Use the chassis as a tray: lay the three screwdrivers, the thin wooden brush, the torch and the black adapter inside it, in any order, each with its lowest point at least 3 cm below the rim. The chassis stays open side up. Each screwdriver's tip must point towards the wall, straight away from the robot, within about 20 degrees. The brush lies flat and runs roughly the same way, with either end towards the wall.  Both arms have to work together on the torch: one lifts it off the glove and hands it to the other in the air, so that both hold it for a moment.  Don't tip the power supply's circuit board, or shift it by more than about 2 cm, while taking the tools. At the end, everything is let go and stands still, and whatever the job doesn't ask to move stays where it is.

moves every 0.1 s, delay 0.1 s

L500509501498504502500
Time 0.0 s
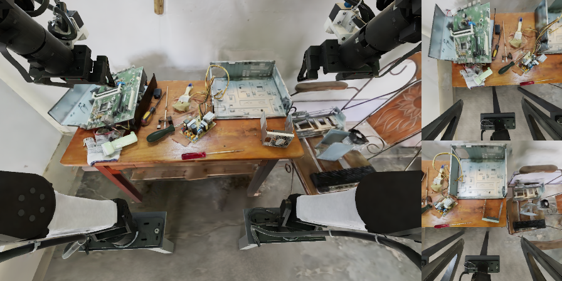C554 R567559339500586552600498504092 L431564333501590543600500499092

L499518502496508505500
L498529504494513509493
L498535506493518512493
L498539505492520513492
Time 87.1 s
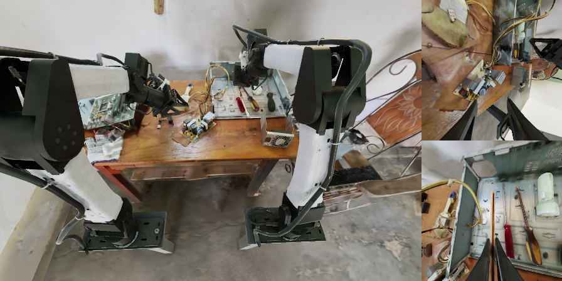C554 R530610403477580556597521511007 L478610362567568529570429504045

R519520538502495487494 L479501532507499521500
R518522538502496487494 L479502532507499521500
R516523538503496487494 L479502531507499521500
R513528535502497489494 L478502532506499522500
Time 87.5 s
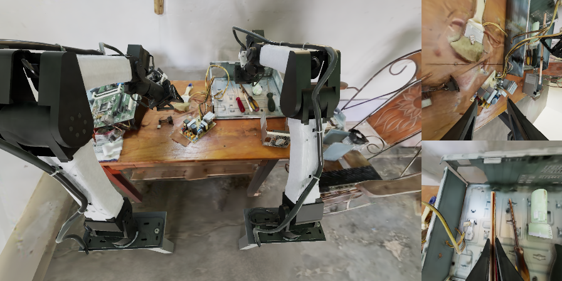C554 R534618417485581557599508515007 L471612371552579532583444504045

R510532532501497492494 L477502532505499522500
R509531526501498494494 L478501530506499521500
R508533521500498496494 L474501533506499523500
R507534518500499497494 L471502535505498526500
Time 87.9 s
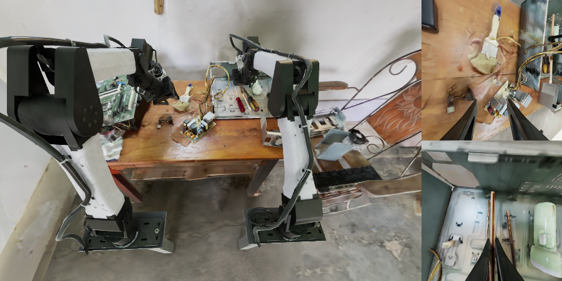C554 R535627425488581557599503517007 L466614377538586534591458504045

R506523513 L468503540505498529500
R506514507 L466504540505498530500
R505502506503499498494 L464503540505498531500
R505498507503499498494 L462502539505498531500
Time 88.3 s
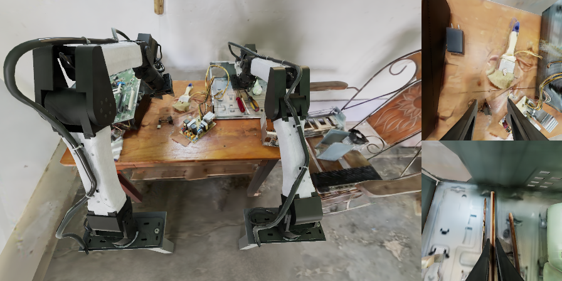C554 R535634428489582555599502517007 L458617388516592536598481505045

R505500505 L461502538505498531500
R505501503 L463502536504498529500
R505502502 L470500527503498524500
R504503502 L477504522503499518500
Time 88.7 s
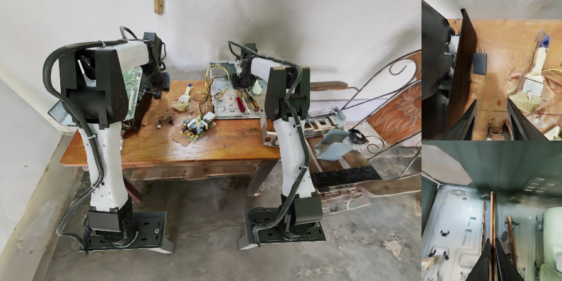C554 R536633429489581557598501518007 L447622399489592538599509507045

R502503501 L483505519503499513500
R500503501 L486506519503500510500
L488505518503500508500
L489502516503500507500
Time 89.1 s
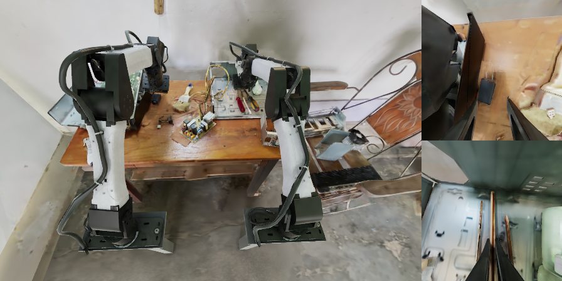C554 R537635429490582557598500518007 L444625402482591538598516507045

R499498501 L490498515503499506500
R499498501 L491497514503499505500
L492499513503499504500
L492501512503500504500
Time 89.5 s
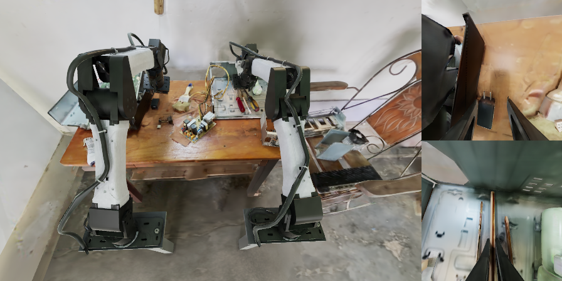C554 R537634429490581557598500518007 L443628404481590538598518507045

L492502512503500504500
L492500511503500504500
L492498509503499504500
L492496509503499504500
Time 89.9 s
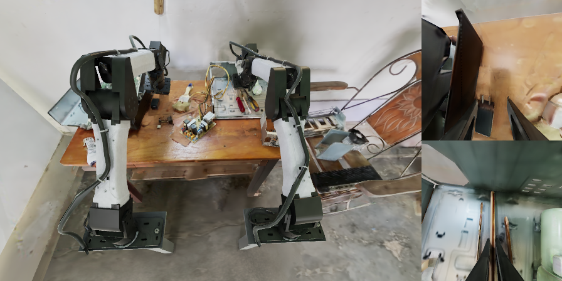C554 R537634429490581557598500518007 L443630405481590539598518506045

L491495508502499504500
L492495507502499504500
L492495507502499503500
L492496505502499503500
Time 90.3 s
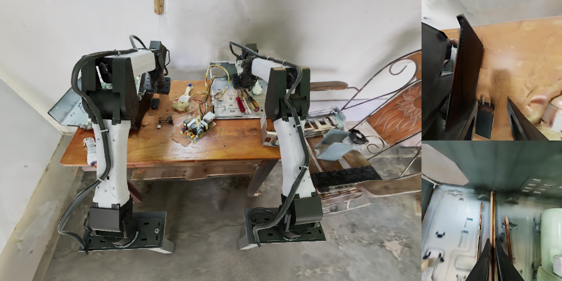C554 R537634429490581557598500518007 L443629406480590539598519506045

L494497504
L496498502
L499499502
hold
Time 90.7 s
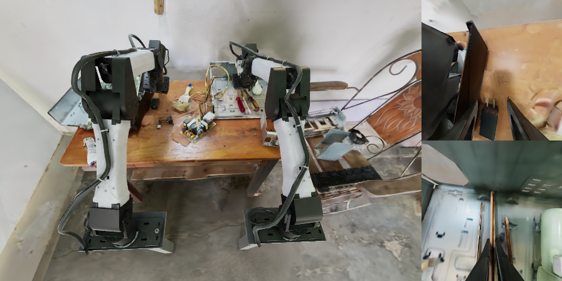C554 R537634429490581557598500518007 L441629407477589540597522507045

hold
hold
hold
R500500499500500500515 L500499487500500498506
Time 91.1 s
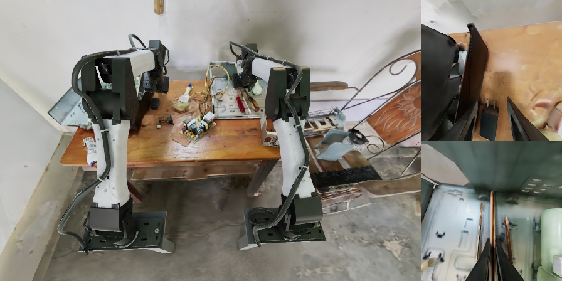C554 R537634429490581557598500518007 L441629408477589541597522507045

R500500499500500500515 L500499475500500497506
R501488495500500500511 L499500460498500496506
R502474491 L500489459501501495500
R506464481499501500500 L501483474504501495500
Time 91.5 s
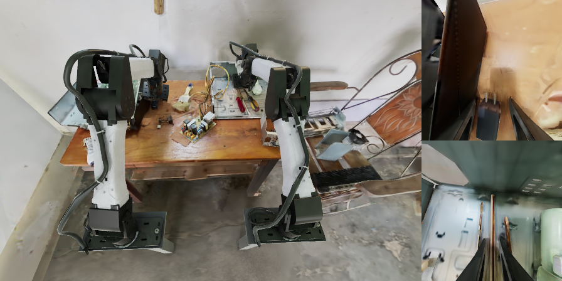C554 R537635429490582556598500518020 L440634399478590538598521507053

R509452475 L503491485503501496500
R511446476 L504498493502501497500
R517450473502502501500 L504501492500501497500
R522461466 L504500493
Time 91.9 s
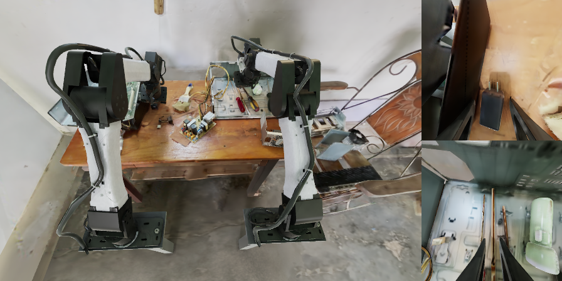C554 R539624422490582556598500517020 L440634397479589541598519507053

R525470461498503500500 L504502493
R518477472 L503502492
R516474473 L503501491
R518474466500501500500 L503500492
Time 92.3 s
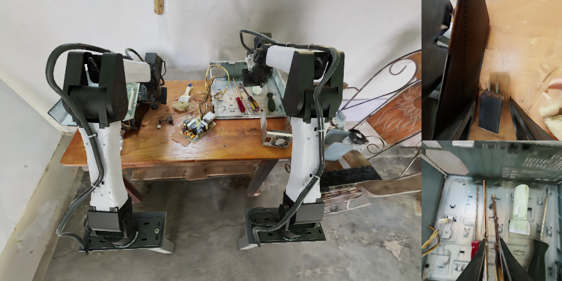C554 R545619413492584553599500514020 L440635397480589541598519507053

R522471461499501500500 L503500492
R517471473 L503500492
R515472471501501501500 L503499492
R515477465499500501500 L502498493
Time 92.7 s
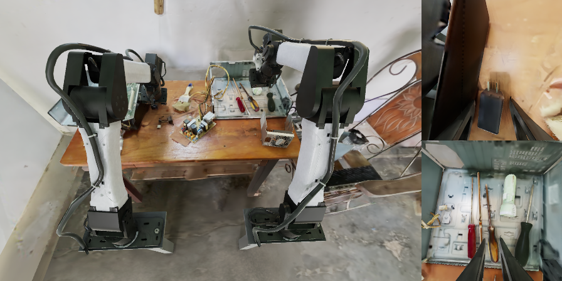C554 R551614405494585553599499512020 L440635397480589541598519507053

R518477458498501501500 L502498494
R514478469 L502498496
R513477469500500501500 L501498497
R514480464 L501498499
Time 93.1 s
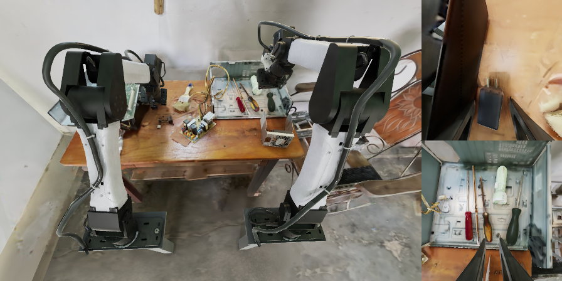C554 R556608396496586551600499509020 L440635395481589541598518507053

R518479457498500501500
R513480468
R511479469500500501500 L500498501501500500489
R512482464498499502500 L500498501501500500489
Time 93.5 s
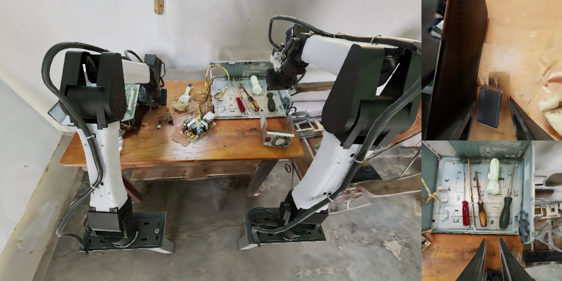C554 R562603387498587549600498508020 L440635395482590540598517506051

R517482457497500502500 L500498501501500500495
R512483469 L500498502
R510482469501499501500 L500498502501500501485
R510485464499499502500 L499498502501500501485
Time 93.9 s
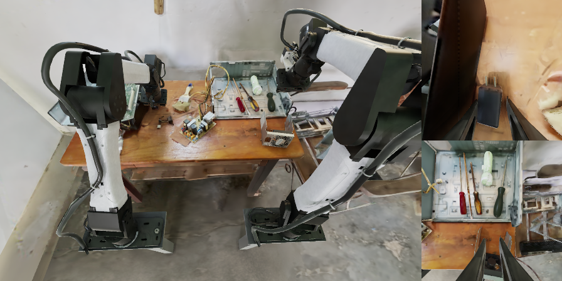C554 R567598377499588547600499506020 L440636395482590540598517506036

R515484456497500502500 L499498502501500500492
R511485468 L499498502501500500494
R509484469 L500490501501500500466
R509487465499499502500 L500482500501500500466
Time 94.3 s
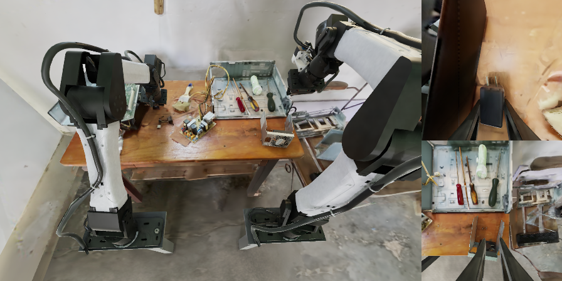C554 R572593368500589545600499504020 L440635395482590540598517506034

R512486461498499501500 L500476501501500500467
R509486469 L500475504
R505489474500498501500 L500471507503500500490
R503493477 L500469507504500500490
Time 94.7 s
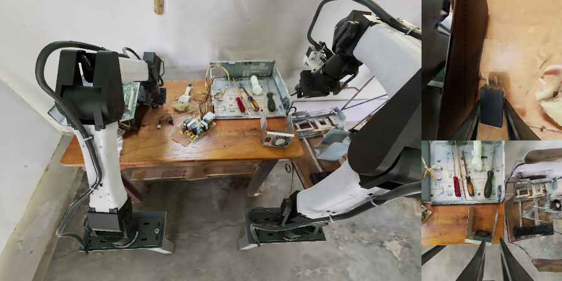C554 R577589359501590543600498502020 L440632392482591538598517506034

R502494479500499502500 L501467507505500500490
R501493481 L501469508505500500490
R499494482 L501472508504500500490
R499496484500499502500 L501476508504500500490
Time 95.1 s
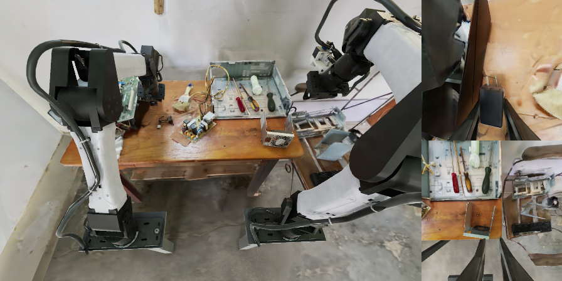C554 R580587354501591542600498502020 L440626392482591538598517506034

R498497485 L501478507503500500490
R498497485 L501478507504500500490
R498495485 L501477508504500500490
R498495486 L501478508504500500490
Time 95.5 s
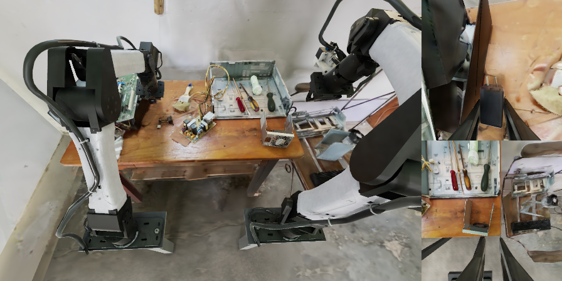C554 R581587352501591541600498501020 L440624391482591538598517506034

R496496489 L501481508504500500490
R495498491 L501484508504500500490
R494498492 L501486508504500500490
R495498492 L501487508503500500490
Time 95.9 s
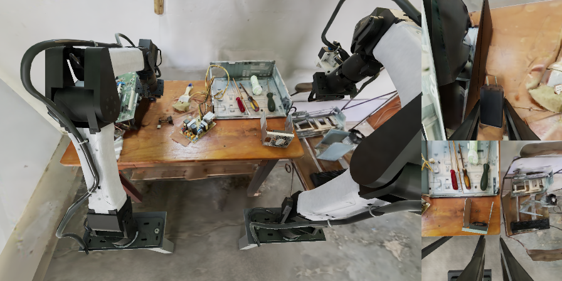C554 R582586351501591541600498502020 L440622391482591538598517506034

R495499492 L501487507503500500490
R495500493 L501489506503500500490
R496501495 L501494503
R498502497 L501497502
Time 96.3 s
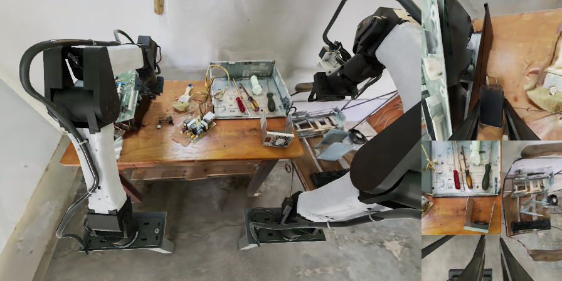C554 R581585350500591543600499502020 L440619393482590540598517506034

R500502499 L500498502
hold
hold
hold
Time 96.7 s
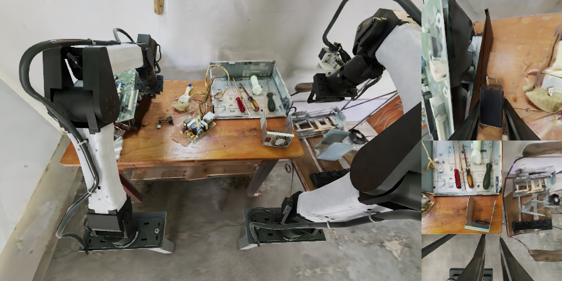C554 R580585349499591542600500503020 L440619393482589541598517506034

hold
L514496498501501500490
L528491496502502500490
L538486494503502499490
L545485492503502499490
L543487491503501499490
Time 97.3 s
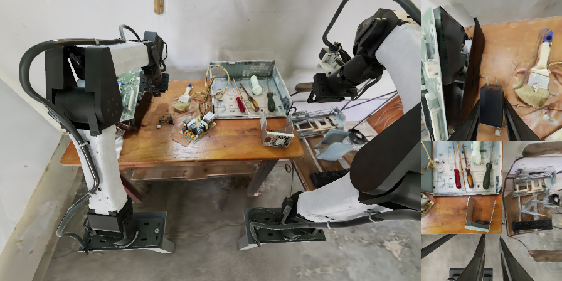C554 R580585349499591542600500503020 L449615393484588544599516504034

L526493493
L525494494501499499490
L529493494501500500490
L537489494503501499490
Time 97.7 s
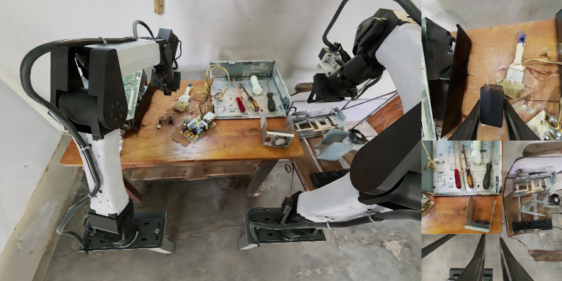C554 R580585349499591542600500503020 L460612391486588546599515501034

L531490497503501499490
L530490496503500499490
L531489496503500500490
L536489495504500500490
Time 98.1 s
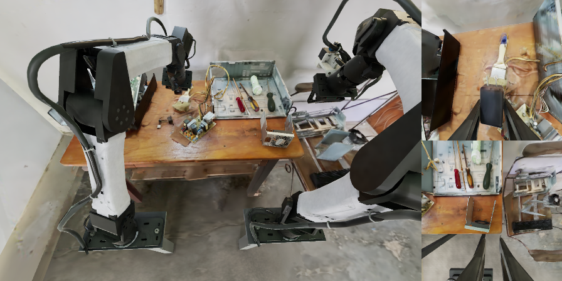C554 R580585349499591542600500503020 L472608389489587548599514498034

L530492496
L530496495502500500490
L531497495501500500490
L537497495502500500490
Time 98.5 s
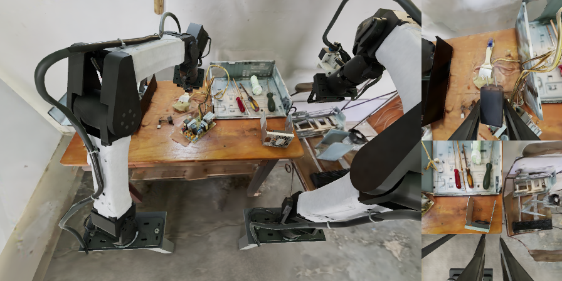C554 R580585349499591542600500503020 L483603388491585552599513495034

L530504497
L530513496499500502490
L532520495497500503490
L538523495497501503490
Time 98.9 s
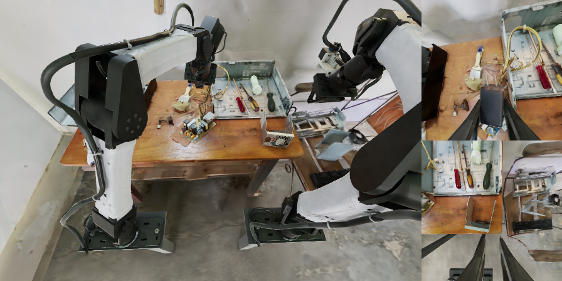C554 R580585349499591542600500503020 L493598386495583556599511493034

L531525496497501503490
L529531495496501504490
L529534495496501505490
L535538495495501505490
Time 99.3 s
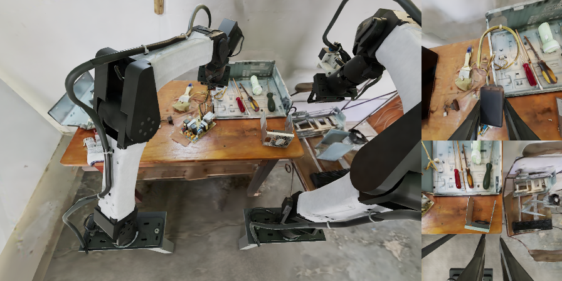C554 R580585349499591542600500503020 L505599384497583556599512489034

L528536494495501505490
L521544496494501505490
L515552497494500506490
L515560498493501507490
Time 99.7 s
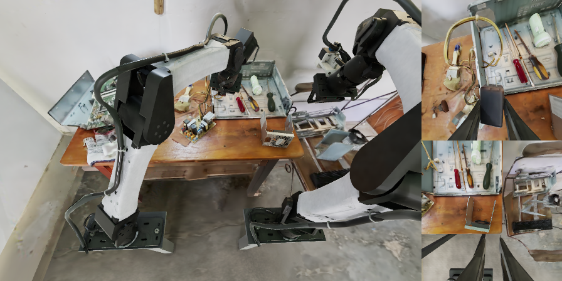C554 R580585349499591542600500503020 L514605382497584554598513485034

L518563503493501506490
L518558508495501505490
L515550512497500504490
L511543511497499503490
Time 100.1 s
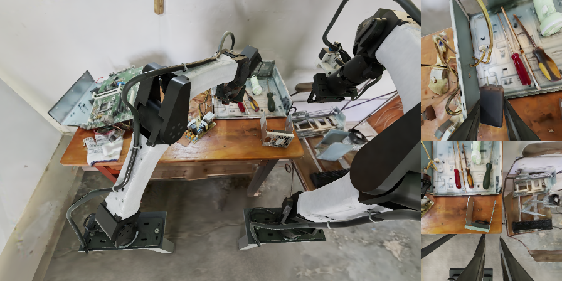C554 R580585349499591542600500503020 L519617384495586551597516483034

L509540508497499503490
L506538505497499503490
L504538502497499503490
L503537501497499503490
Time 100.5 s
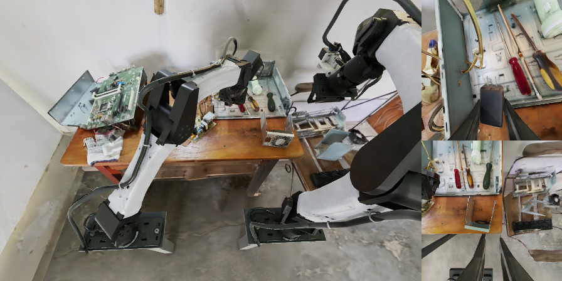C554 R580585349499591542600500503020 L522622387495586551597516483034

L503536501497499503490
L503535501497499503490
L503535501497499503490
L503535501497499503490
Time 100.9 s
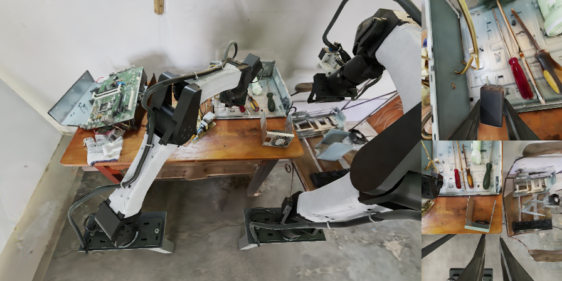C554 R580585349499591542600500503020 L522625388495586551597516483034

L502532500497499503490
L501530499497499503490
L500528498497499503490
L500527498497500503490
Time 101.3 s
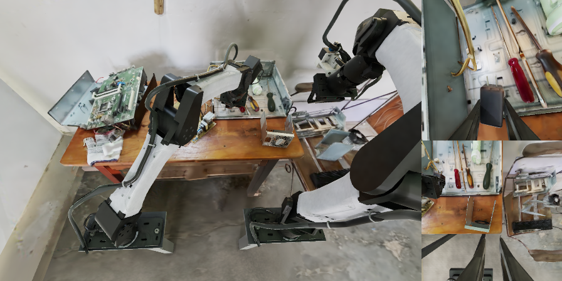C554 R580585349499591542600500503020 L523626389495586551597516483034

L500528498497500503490
L499525497497500503490
L499517497498500503490
L500507498
